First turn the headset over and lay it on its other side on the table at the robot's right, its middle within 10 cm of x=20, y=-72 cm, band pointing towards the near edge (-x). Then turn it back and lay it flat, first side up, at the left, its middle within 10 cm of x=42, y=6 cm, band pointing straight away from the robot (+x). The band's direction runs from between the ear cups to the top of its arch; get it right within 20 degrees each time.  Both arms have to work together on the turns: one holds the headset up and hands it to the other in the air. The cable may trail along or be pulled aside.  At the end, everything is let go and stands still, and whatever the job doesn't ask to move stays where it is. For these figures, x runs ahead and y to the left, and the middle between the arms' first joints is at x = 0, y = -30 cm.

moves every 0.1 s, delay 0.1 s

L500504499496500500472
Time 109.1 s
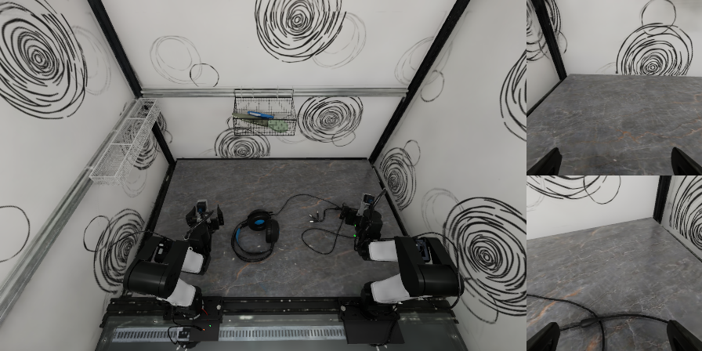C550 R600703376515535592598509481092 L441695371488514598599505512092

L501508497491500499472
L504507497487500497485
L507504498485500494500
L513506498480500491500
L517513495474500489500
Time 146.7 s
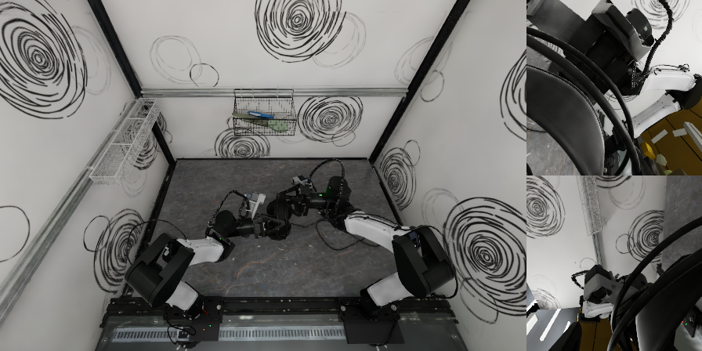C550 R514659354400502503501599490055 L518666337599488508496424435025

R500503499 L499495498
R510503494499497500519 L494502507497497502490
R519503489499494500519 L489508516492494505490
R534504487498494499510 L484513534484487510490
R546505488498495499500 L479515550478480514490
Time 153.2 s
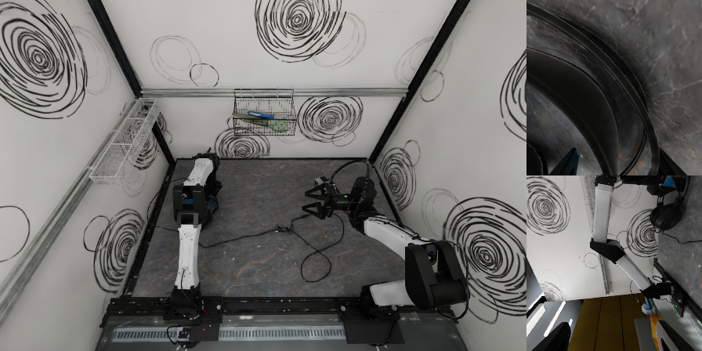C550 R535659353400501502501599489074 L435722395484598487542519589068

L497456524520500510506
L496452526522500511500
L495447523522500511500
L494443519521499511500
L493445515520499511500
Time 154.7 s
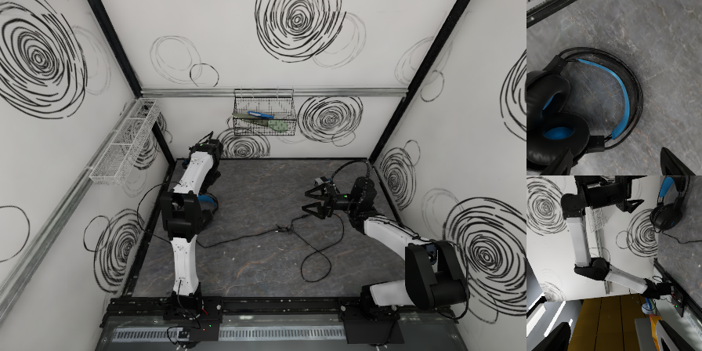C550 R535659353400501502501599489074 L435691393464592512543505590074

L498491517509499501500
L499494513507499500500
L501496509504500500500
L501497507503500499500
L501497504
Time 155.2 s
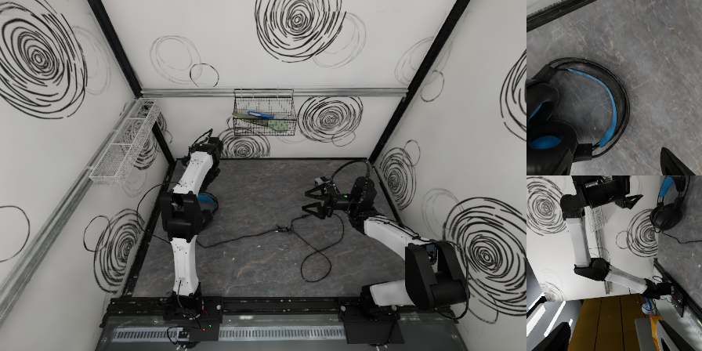C550 R535659353400501502501599489074 L434690396463591519542499591074

L501498502
hold
hold
hold
hold
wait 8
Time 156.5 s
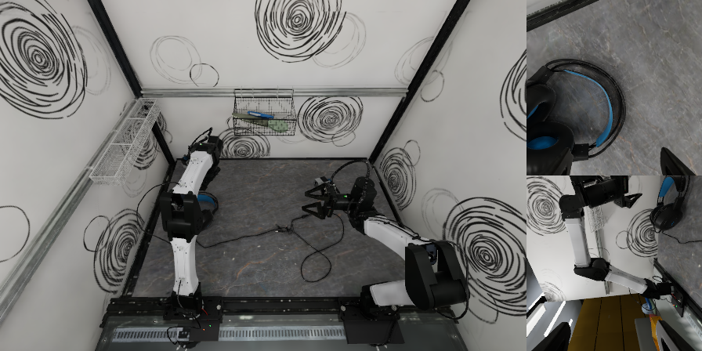C550 R535659353400501502501599489074 L434689397463591520542497591074

hold
hold
hold
hold
hold
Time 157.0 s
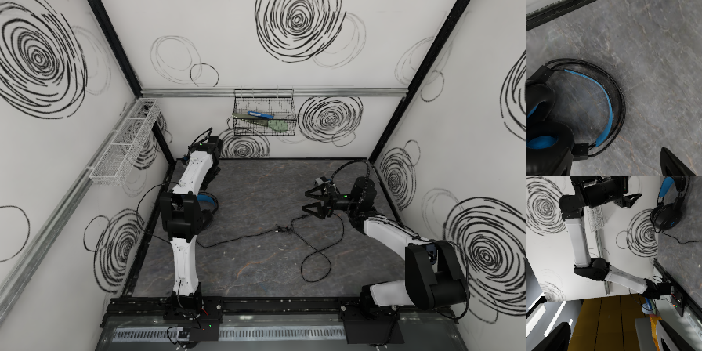C550 R535659353400501502501599489074 L434689397463591520542497591074

done
